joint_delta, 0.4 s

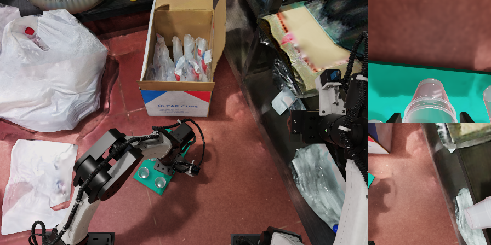R joints -13 76 99 -83 -6 -12, 272 -324 466, 50 -1 -87, 1 -100 1, 94. L joints -43 132 75 -33 -1 69, 277 24 51, 0 1 -100, -93 37 1, 49. Camera 17 -36 1055, 39 1 -92, 1 -100 0

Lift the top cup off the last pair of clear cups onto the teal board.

L498494504490500493501
